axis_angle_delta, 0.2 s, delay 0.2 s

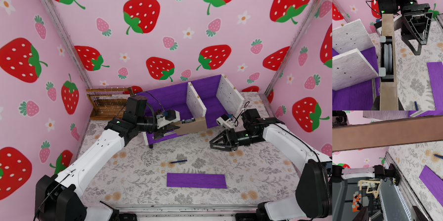R 246 -116 213, -7 96 -27, 20 -25 -95, 49. L 296 31 279, 21 -89 -40, -95 -9 -28, 15. Camera -94 55 836, 64 2 -77, 0 -100 -3

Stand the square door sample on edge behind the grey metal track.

right position: 0.6 2.8 -5.4; rotation: -0.32 -0.83 0.46 21.5; gripper: 4.4
left position: 2.8 1.4 0.0; rotation: 0.47 0.79 0.40 20.2; gripper: 0.0
